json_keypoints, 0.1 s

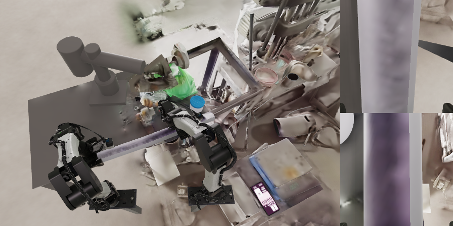R 334 -131 50, 32 -36 -88, -92 -35 -19, 87. L 186 292 61, 5 -26 -96, -94 -34 5, 86. Camera -117 -37 967, 50 -1 -86, -4 -100 -1
{"right": {"points": [295.4, -88.0, 154.9, 382.8, -112.3, 59.8, 284.2, -149.5, 39.3]}, "left": {"points": [180.6, 323.9, 176.7, 136.7, 274.4, 63.5, 236.0, 310.2, 58.6]}}

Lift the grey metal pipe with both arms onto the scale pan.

{"right": {"points": [303.5, -85.7, 144.8, 390.0, -109.2, 48.9, 292.2, -145.8, 28.7]}, "left": {"points": [186.5, 328.6, 156.3, 146.0, 280.7, 41.1, 245.4, 316.6, 39.7]}}
